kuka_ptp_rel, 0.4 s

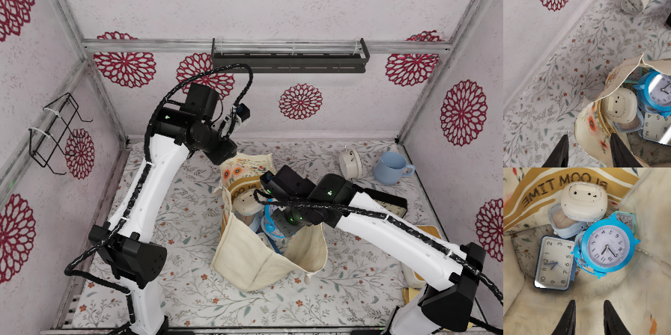R joints 52 94 98 -72 13 12, 251 -32 236, 42 14 -90, 59 -79 15, 26. L joints -21 109 129 -74 9 29, 410 118 321, 49 -35 -80, -75 -63 -18, 41. Camera -128 62 891, 64 -1 -77, -1 -100 0

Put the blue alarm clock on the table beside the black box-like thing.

R: PTP_REL {A1 1.72, A2 0.07, A3 -10.61, A4 8.22, A5 5.57, A6 14.14}
R: GRIP(47.1)
